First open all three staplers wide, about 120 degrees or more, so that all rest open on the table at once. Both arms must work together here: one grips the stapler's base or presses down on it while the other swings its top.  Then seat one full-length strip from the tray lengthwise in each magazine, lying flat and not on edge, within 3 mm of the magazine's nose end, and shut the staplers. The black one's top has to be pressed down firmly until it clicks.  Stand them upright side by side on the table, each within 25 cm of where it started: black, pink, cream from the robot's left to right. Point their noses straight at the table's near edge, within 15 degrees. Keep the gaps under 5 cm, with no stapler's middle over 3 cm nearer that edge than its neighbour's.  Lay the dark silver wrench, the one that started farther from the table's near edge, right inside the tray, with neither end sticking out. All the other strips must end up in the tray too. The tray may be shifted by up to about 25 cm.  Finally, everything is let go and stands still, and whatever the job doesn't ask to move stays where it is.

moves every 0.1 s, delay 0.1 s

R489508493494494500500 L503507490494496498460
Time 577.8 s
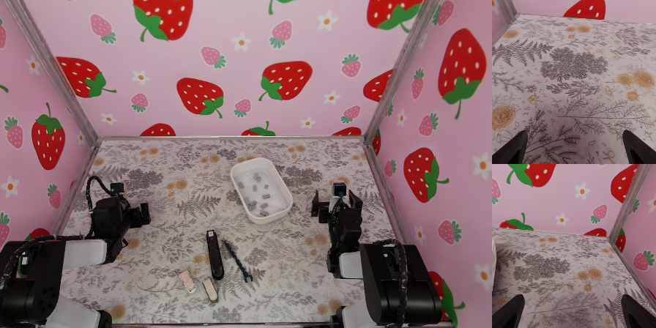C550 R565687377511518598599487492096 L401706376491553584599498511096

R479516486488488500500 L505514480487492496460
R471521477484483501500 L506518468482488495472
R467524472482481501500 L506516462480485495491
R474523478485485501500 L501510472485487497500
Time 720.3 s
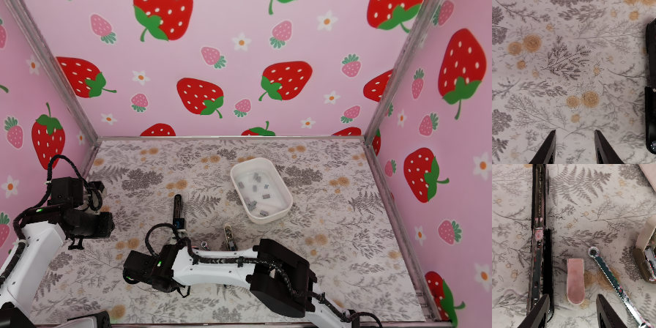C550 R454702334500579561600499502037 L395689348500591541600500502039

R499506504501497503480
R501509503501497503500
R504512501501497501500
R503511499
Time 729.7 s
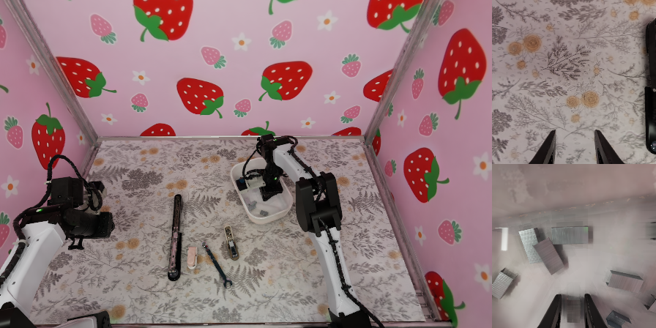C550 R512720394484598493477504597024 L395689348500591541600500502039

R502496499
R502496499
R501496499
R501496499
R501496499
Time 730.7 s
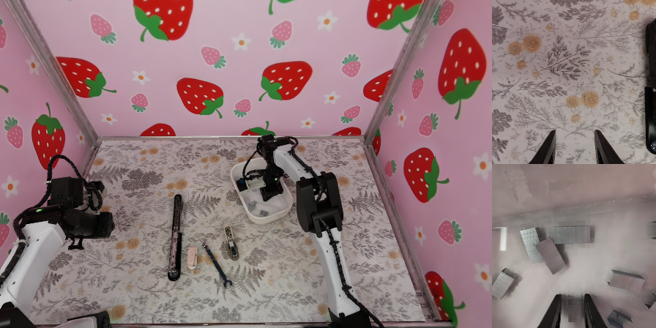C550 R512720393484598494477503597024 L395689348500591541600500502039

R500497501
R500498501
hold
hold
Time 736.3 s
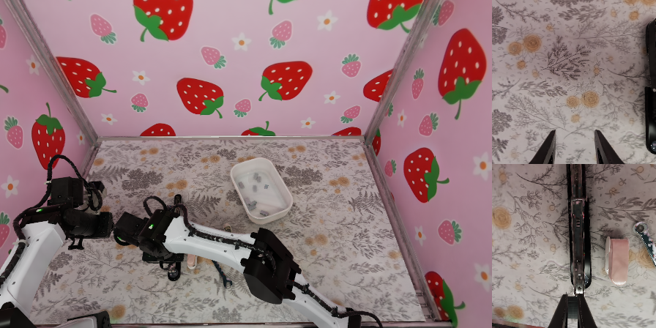C550 R441700332486597521599514503011 L395689348500591541600500502039

R496524501502501498500
R496523501502501498500
R496521502502501498500
R497521502502501497500
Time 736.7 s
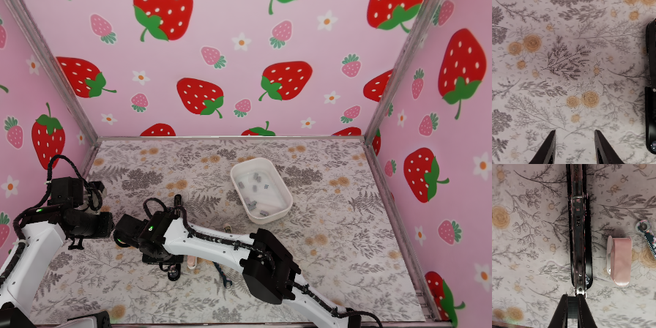C550 R441701332486597522599514502011 L395689348500591541600500502039

R497521501502501497500
R497520501502501498500
R497516501
R498509501
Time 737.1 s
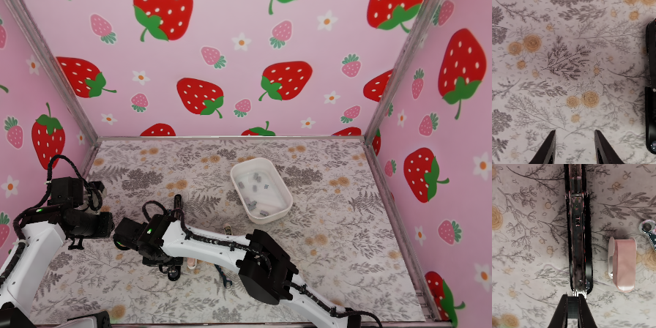C550 R441705331488597522599512502012 L395689348500591541600500502039

R499503502
hold
hold
hold
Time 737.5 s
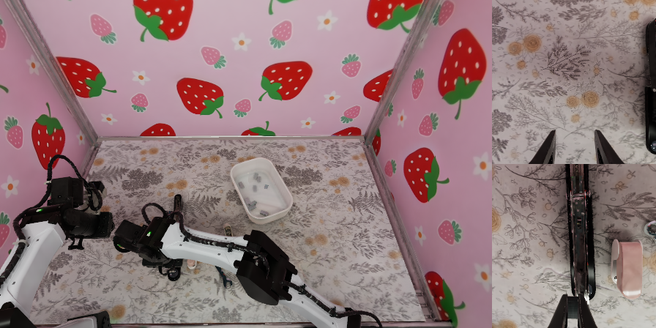C550 R440706332487596524599513502012 L395689348500591541600500502039

hold
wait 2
R500499499500496500500
R498499498501492501500
R499498497501491501500
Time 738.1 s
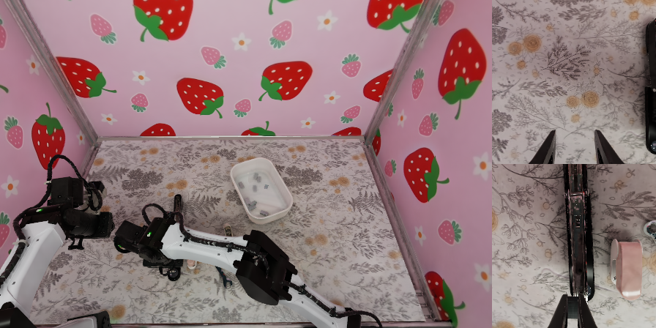C550 R440707332488597523599511502012 L395689348500591541600500502039

R499493497501492503500
R497489498501494504500
R498489497500496504500
R498489497500497503500
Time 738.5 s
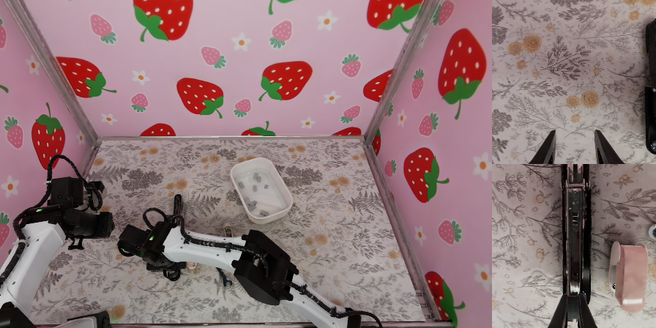C550 R441711331489597523599510507012 L395689348500591541600500502039

R498492497499497503500
R499493497499497502500
R499492497499497502500
R499491497499498502500
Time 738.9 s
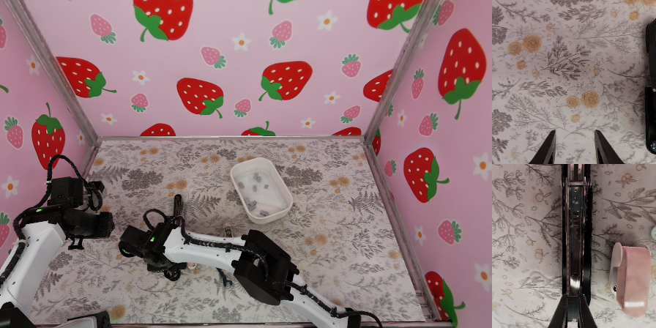C550 R441712331488597523599510508011 L395689348500591541600500502039

R499490497499498502500
R499490497499498502500
R499490497499498502500
R499490497499498502500
R499490497
R499490497
R499492497
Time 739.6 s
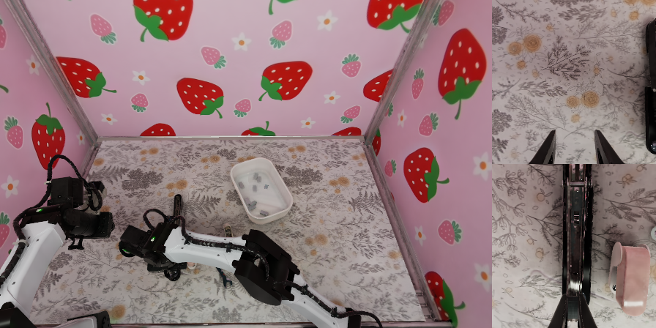C550 R441711331488596523599510509011 L395689348500591541600500502039

R500496498
hold
hold
hold
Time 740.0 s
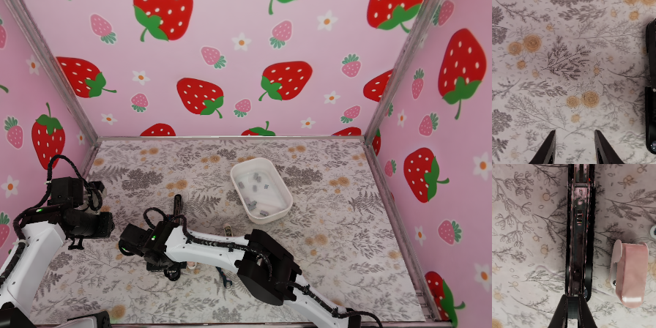C550 R441709331486596522599512510011 L395689348500591541600500502039

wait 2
R501501500
R503501500
R504502499
R503502499
hold
R498498502
